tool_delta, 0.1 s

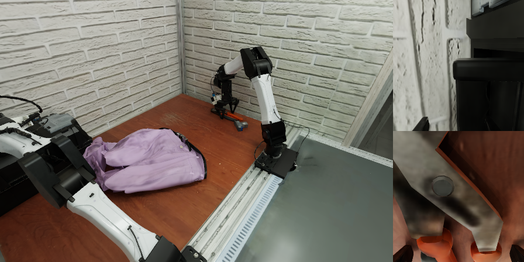R 175 591 1005, 10 99 -10, 74 0 67, 91. L -660 384 558, -61 37 70, 29 93 -24, 50. Camera 606, 0 58 82, 100 0 0

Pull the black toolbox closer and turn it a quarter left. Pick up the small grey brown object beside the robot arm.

R498500503500499501500 L504505503498501497500
